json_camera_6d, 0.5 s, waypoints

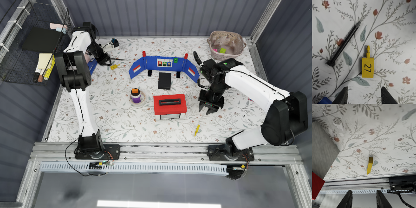R 215 31 805, -17 65 74, 94 33 -7, 30. L -273 -241 1017, 28 27 92, 51 77 -38, 42. Camera 840, -1 -47 -88
{"right": {"position": [0.215, 0.031, 0.805], "rotation": [0.295, -0.688, 0.663, 0.940, 0.332, -0.073], "gripper": 0.030}, "left": {"position": [-0.273, -0.241, 1.017], "rotation": [0.812, -0.579, -0.074, 0.513, 0.769, -0.381], "gripper": 0.042}}

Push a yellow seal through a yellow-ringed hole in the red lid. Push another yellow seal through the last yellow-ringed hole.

{"right": {"position": [0.211, 0.081, 0.841], "rotation": [0.434, -0.584, 0.686, 0.889, 0.399, -0.223], "gripper": 0.030}, "left": {"position": [-0.268, -0.235, 1.022], "rotation": [0.805, -0.587, -0.084, 0.506, 0.754, -0.418], "gripper": 0.042}}
